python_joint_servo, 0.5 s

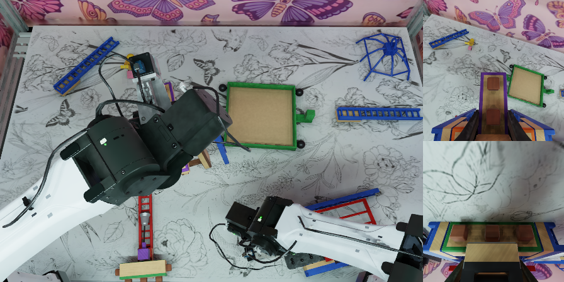R joints 60 91 46 -68 21 -40, 127 -203 50, 12 -49 -86, 97 24 0, 54. L joints -55 90 101 -71 -40 -60, 289 76 328, 74 5 -67, 20 -97 15, 31. Camera 3 2 866, 40 0 -92, 0 -100 0
right.servo_j([1.041, 1.595, 0.799, -1.181, 0.366, -0.694])
right.gripper.move(0.054)
left.servo_j([-0.965, 1.567, 1.767, -1.243, -0.698, -1.046])
left.gripper.move(0.031)

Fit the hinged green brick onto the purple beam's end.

right.servo_j([1.041, 1.595, 0.797, -1.174, 0.368, -0.694])
right.gripper.move(0.015)
left.gripper.move(0.000)
